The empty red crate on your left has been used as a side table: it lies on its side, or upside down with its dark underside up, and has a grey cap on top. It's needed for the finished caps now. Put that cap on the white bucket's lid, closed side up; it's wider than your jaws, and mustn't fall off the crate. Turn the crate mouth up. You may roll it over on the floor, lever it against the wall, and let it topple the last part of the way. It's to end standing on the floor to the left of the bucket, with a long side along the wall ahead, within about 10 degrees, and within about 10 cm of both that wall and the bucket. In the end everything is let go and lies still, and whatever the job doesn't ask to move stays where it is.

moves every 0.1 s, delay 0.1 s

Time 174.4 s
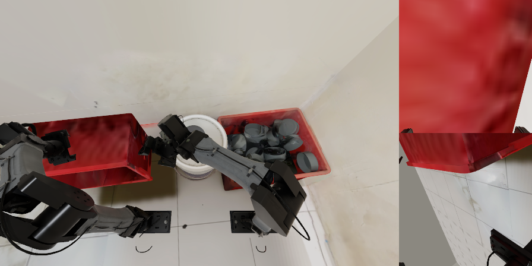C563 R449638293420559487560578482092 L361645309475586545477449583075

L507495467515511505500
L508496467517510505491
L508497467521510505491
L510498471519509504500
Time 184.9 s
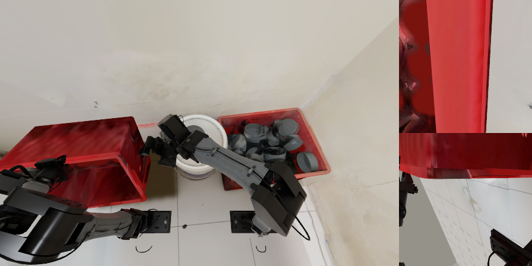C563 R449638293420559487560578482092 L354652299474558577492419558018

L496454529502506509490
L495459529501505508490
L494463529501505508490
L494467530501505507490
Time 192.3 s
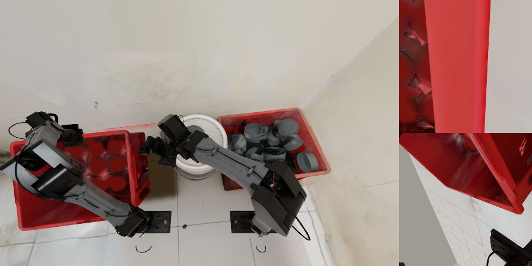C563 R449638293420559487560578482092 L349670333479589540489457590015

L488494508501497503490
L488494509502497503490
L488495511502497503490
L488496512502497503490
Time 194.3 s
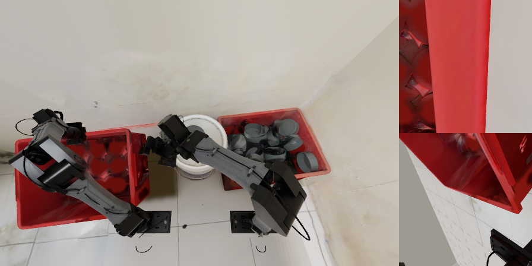C563 R449638293420559487560578482092 L347675337479591537489460591015

L502509518503503499490
L502507517503503499490
L503504515503503499490
L503504515504503499490
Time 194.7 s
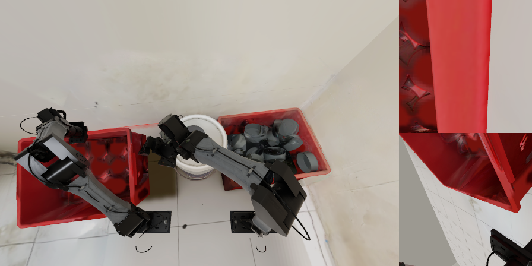C563 R449638293420559487560578482092 L347678340479591536489461592015

L503503515504503499490
L503504515504503499490
L503506517504503499490
L503505516504502499490
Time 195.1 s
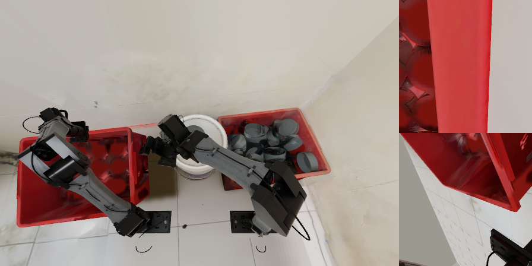C563 R449638293420559487560578482092 L346680341479591535490462592016

L503504515505502499490
L504501513505502498490
L504501512505502498490
L504500512505502498490
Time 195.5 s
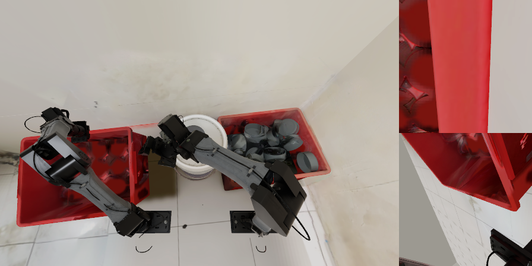C563 R449638293420559487560578482092 L346681342478591535490462592016

L504500512505502498490
L504500512505502498490
L504500511505502498490
L504499510505502498490
L504498509504502498490
L505497508504502498490
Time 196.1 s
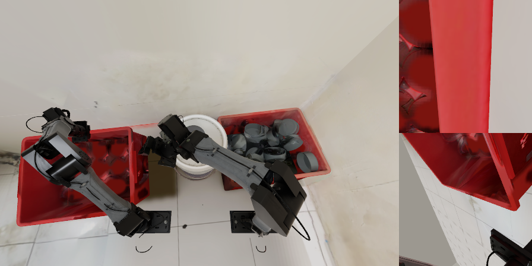C563 R449638293420559487560578482092 L346682343478591535490462592017

L505496507504502498490
L505496507503502498490
R514495502 L505496507503502498514
R528491504 L505496507503502498514
R539487505 L505495505503503498511
R528487503502499502500 L507499493495504500500
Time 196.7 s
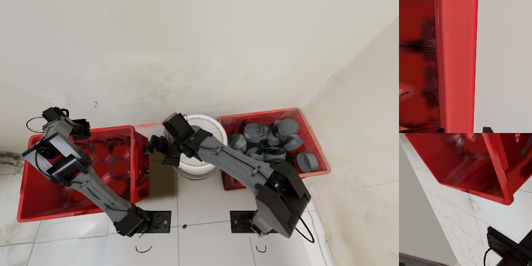C563 R454637294421560487561576479092 L344679349478586546488451586030

R527488500503497502500 L511516477487503499515
R532491499502497500500 L509526469483501499515
R540490501503497500500 L504525470485500501507
R527490502504497501500 L503525470485499501500
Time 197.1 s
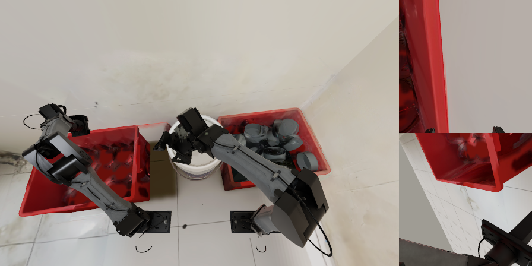C563 R465633296421561487562576478092 L345676352480584550489447584045

R527492500508496499500 L503527469484499500511
R532496499509495496500 L503529468484498500511
R539495502512496494500 L502530468484498500505
R539495504516496493500 L506519459484498500500
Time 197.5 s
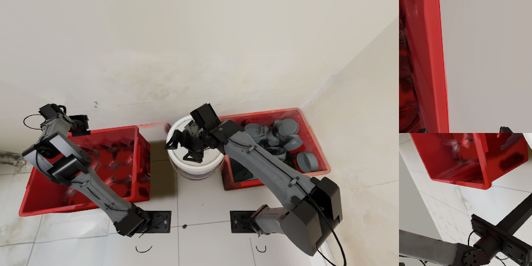C563 R476631296424564488565574481092 L345676352480584550489447584055

R537497505518495491500 L510507451484498500500
R533501505518495490500 L512498447484498500500
R534503507518496488500 L519495447485500499500
R536503507519496487500 L525502444485502496500
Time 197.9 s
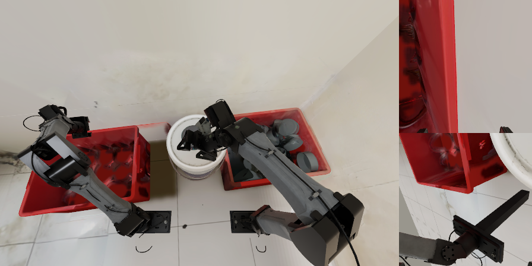C563 R488629296429570495571570492092 L350673347482586548488450586055

R534503507517497488500 L527515443484502494500
R535504506517496487500 L531526443483503492500
R537506505516497486500 L535530443483504490500
R536507505515497486500 L535529446484504490500
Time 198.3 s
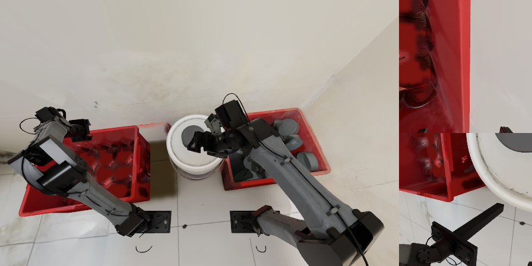C563 R498628297437577505578563505092 L358670339488588545487453587055

R537506505515497486500 L536526447485505490500
R538506504515497485500 L538525446485505490500
R537507504514497485500 L537524446485505490500
R537506504514497485500 L538525446485505490500
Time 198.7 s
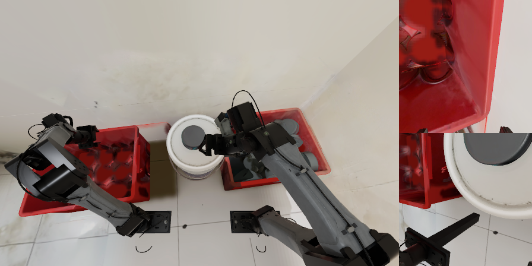C563 R509627298446583516584552514092 L369673332499591542486458590055

R539506504514497485500 L540525446485505489500
R537507504513497485500 L539525446485505489500
R538506504513497485500 L540524447486506489500
R539506503513497484500 L542524446486506489500
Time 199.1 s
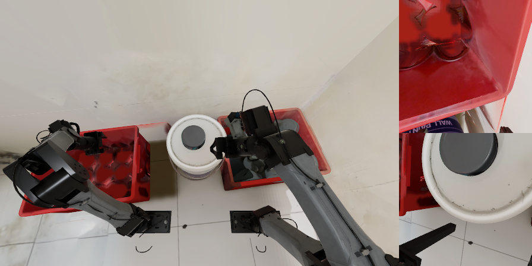C563 R519627299455585528589540522092 L379676324510592538485463592055

R537506502512497485500 L541523446486506489500
R538505503513496484500 L529519454487505492500
R537505503512496484500 L518516462488504496500
R535505504511497485500 L512515466489504498500
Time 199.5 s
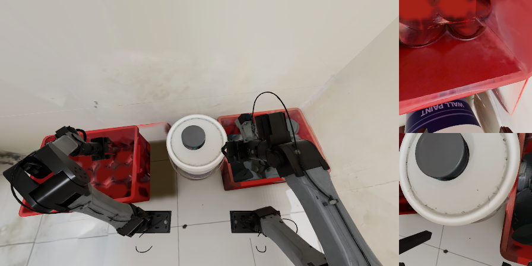C563 R530627299464585539592526528092 L388678318520592535485467593055

R524505503508497488500 L511515466488503498500
R520505503506497490500 L510516466488503498500
R519506503506498491500 L510516466488503498500
R519505503505498491500 L506514472490502500500
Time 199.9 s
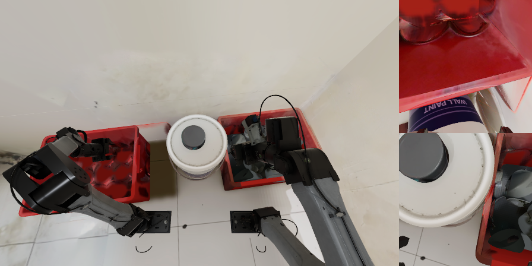C563 R538627300471584546594515532092 L390679316522592533486469594055

R517505501504498492500 L501509482493502502500
R515505502504499493500 L499504489495501502500
R513505502503499493500 L498501494497500501500
R513505501503499494500 L499501497
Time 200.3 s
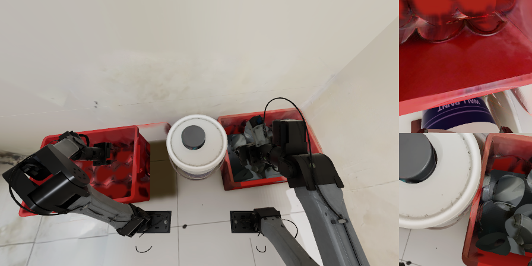C563 R542627301475583551594508533092 L391681311523594527488475596055

R513505502503499494500
R511505501502500495500
R507505501501499496500
R505505501500500496500
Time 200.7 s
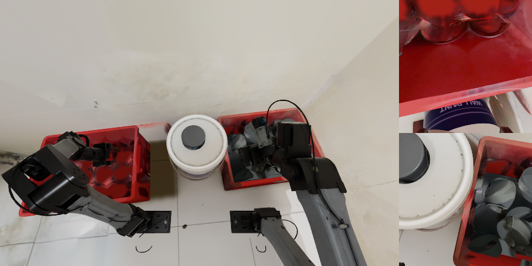C563 R545627301477581554594504534092 L390681310522594526488476596055

R504505501499500497500
R504505501
R504505501
R503505501
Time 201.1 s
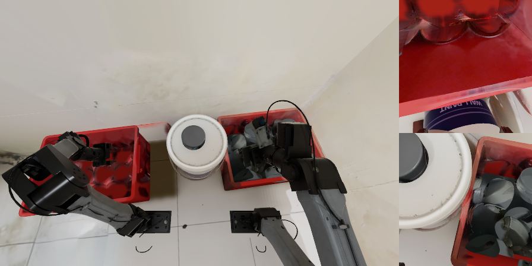C563 R545627301478581554594502535092 L390681310522594526488476596055

R502504501
R502503501
R501502501
hold
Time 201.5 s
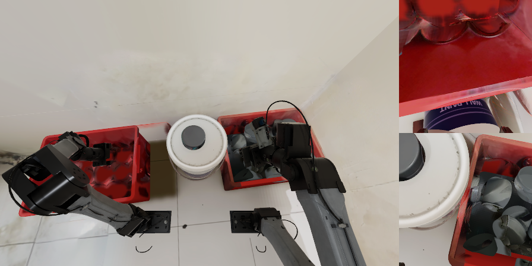C563 R546628301480582553594501534092 L390681310522594526488476596055

hold
hold
hold
L500515500
L501530499
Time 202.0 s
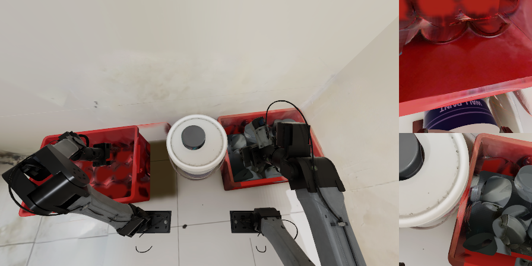C563 R546628301480582553594501534092 L390681310522594526488476596055

L504535496
L510546490496500497500
L509549491497500497500
L509542492497500497500
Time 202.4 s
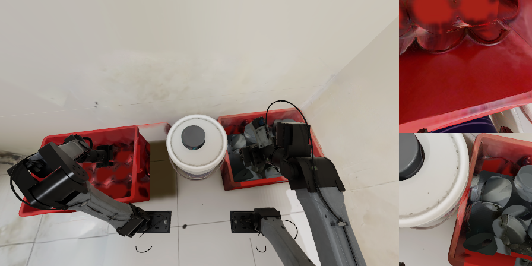C563 R546628301480582553594501534092 L389690311519594529489473596055

L511544490496500496500
L510546492497500498500
L510542492497501497500
L524539491496501496500
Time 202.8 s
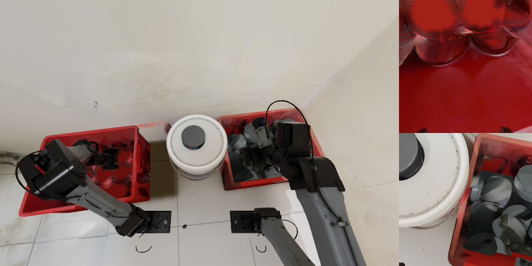C563 R546628301480582553594501534092 L390702311519594529488473596055

L533535495498501497500
L530527495497500497500
L531520494496501495500
L524512495497501495500
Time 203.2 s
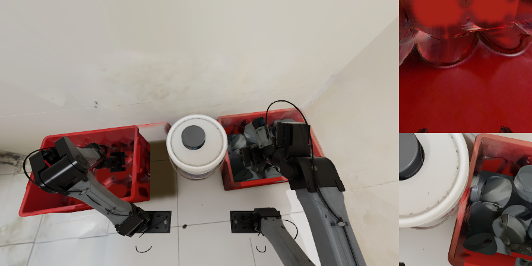C563 R546628301480582553594501534092 L395710310520594528488474596055

L523509496499501495500
L525509497499502494500
L526508498499502494500
L527506500500503493500
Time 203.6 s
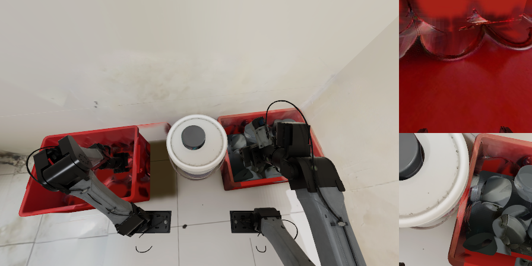C563 R546628301480582553594501534092 L399711309522594527487476596055

L532506500500502494500
L536505501501502495500
L539504501500502495500
L547501500499502493500
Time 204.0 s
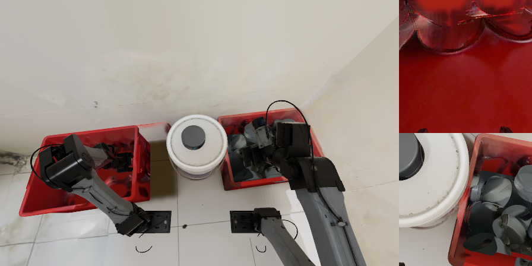C563 R546628301480582553594501534092 L403712310521594527489475596055

L554501501499502490500
L557501500499501489500
L558501500499502489500
L559500499499502489500
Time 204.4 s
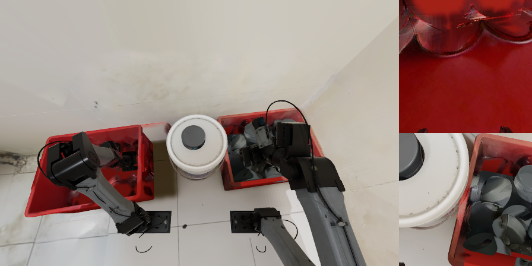C563 R546628301480582553594501534092 L410712312519594527489474596055

L559499499500503488500
L557499498500503489500
L555499498500503489500
L552499498500504489500
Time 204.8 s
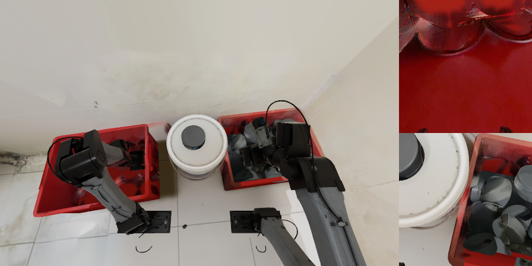C563 R546628301480582553594501534092 L420712313521594527488475596055

L547499497500504489500
L539499497500504490500
L537498497500505490500
L536498497500505490500
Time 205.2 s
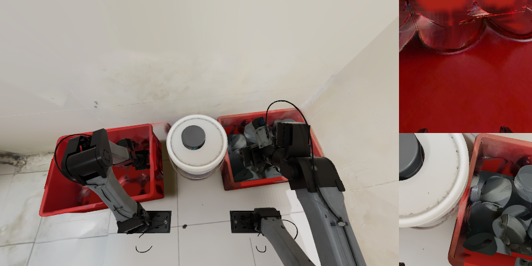C563 R546628301480582553594501534092 L426712313522594527487476596055

L537498497500505491500
L538498497501505491500
L538498497501505490500
L538498497501505490500
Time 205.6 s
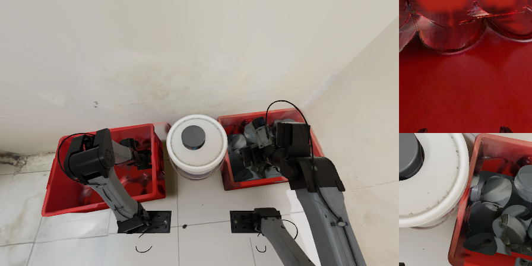C563 R546628301480582553594501534092 L428712313521594526487476596055

L534498496500505490500
L532498496500505490500
L529498496500506491500
L528498496500506491500
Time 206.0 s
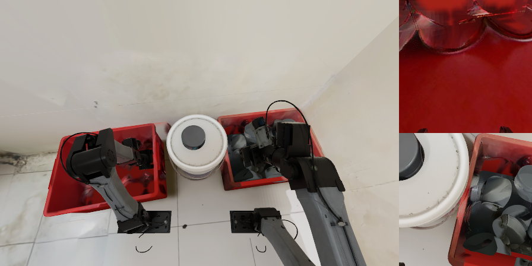C563 R546628301480582553594501534092 L430712314522594527487476596055

L528498496500506491500
L528498497501506491500
L528498497501506491500
L528498496500506491500
L528498496500506491500
L519498496500505493500
L510497497500504495500
L501497498500503497500
L493497499501502498500
L486496502502502501500
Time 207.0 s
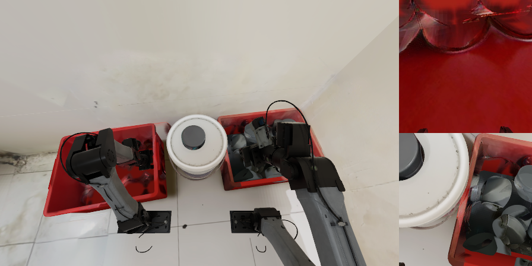C563 R546628301480582553594501534092 L430713312523594524486478597055

L478496505502501503500
L479475505503502503537
L481455504503503503537
L481439506505503503517
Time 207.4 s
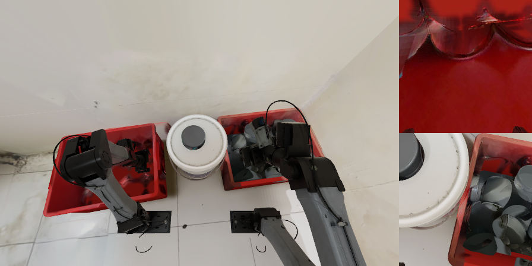C563 R546628301480582553594501534092 L426709310523595521485482597083

L479435511507504504500
L477437506506506507500
L476440501504509510500
L473445496502513514500
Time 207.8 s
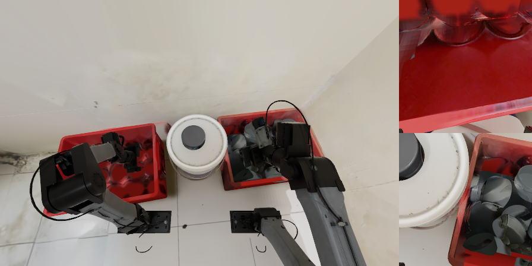C563 R546628301480582553594501534092 L421689308522595521487481597091

L469450494501516518500
L467455491499518520500
L466458489498518521500
L466458489498519522500
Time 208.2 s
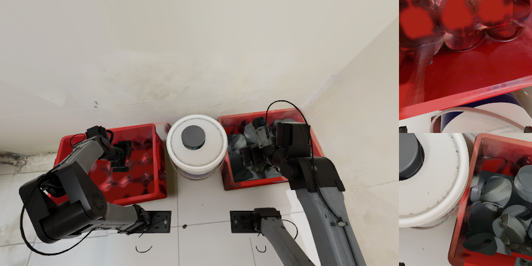C563 R546628301480582553594501534092 L414673304512598516502483599091

L466457488497519523500
L466456487497519523500
L465456486496518522500
L465456485495518522500
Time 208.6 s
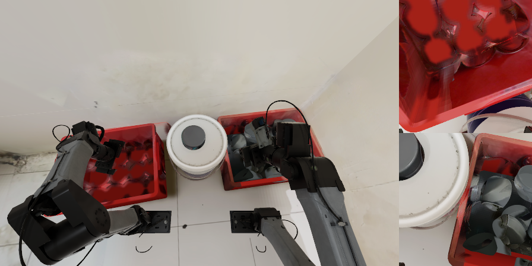C563 R546628301480582553594501534092 L406660299496599511521490597091

L465456485495518522500
L474468491497514517500
L483481496498510511500
L490491499498506506500
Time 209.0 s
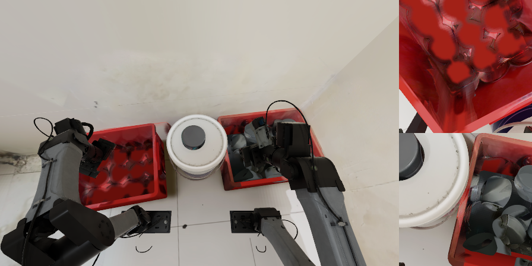C563 R546628301480582553594501534092 L399650295481598509535498594091

L493494500499504504500
L493494502500502504500
L494494502500502503500
L495495502
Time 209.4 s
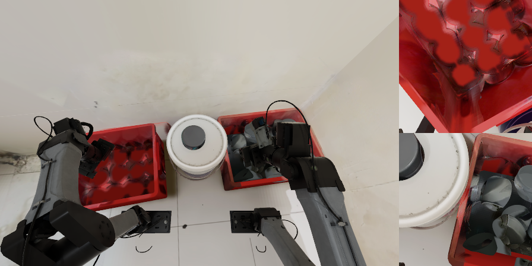C563 R546628301480582553594501534092 L398649294479597509539500592091

L497497502
hold
hold
hold
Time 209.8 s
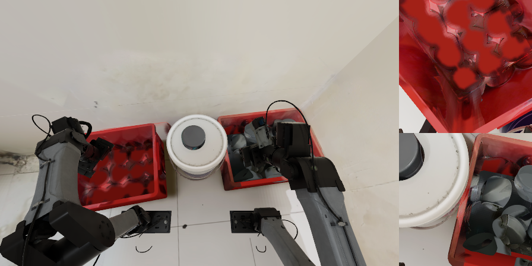C563 R546628301480582553594501534092 L397648294477597509540501592091

hold
hold
hold
hold
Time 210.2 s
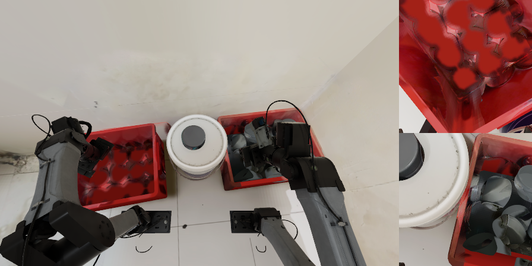C563 R546628301480582553594501534092 L396648295477597509540501592091

hold
hold
hold
hold
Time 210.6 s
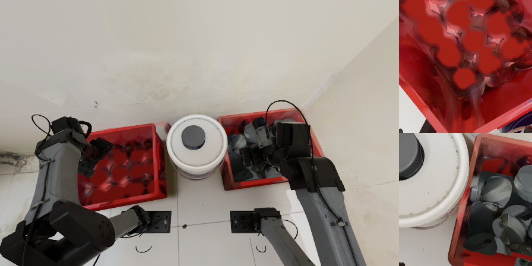C563 R546628301480582553594501534092 L396648295477597509540501592091

hold
hold
hold
hold
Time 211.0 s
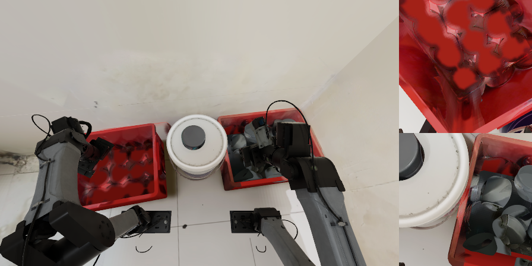C563 R546628301480582553594501534092 L396648295477597509540501592091

done
